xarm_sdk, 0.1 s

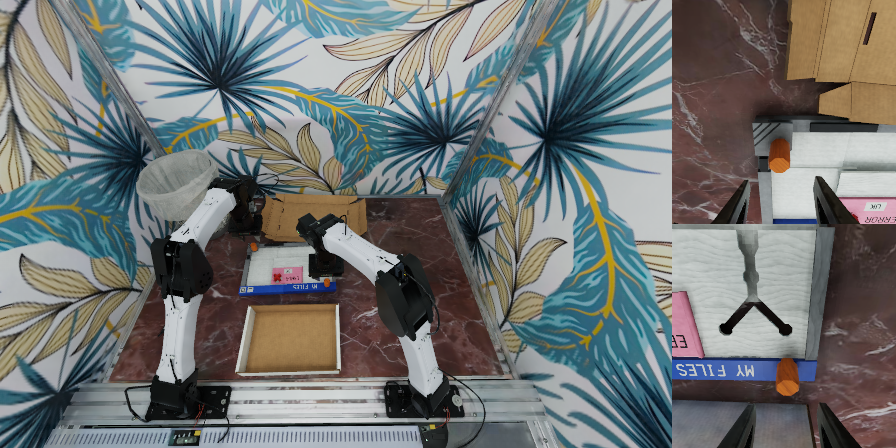R 320 -46 81, 0 0 -100, 5 -100 0, 44. L 468 222 84, 3 0 -100, 5 -100 0, 45. Camera -38 -64 798, 62 -1 -78, -1 -100 1
right.set_servo_cartesian([320.0, -45.5, 80.5, 180.0, 0.1, 2.9])
right.set_gripper_position(399)
left.set_servo_cartesian([467.7, 221.9, 84.5, -179.9, -2.0, 2.8])
left.set_gripper_position(402)

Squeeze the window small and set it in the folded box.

right.set_servo_cartesian([320.3, -45.5, 68.6, 180.0, 0.1, 2.9])
right.set_gripper_position(392)
left.set_servo_cartesian([462.3, 224.9, 68.1, -179.8, 0.0, 3.2])
left.set_gripper_position(396)
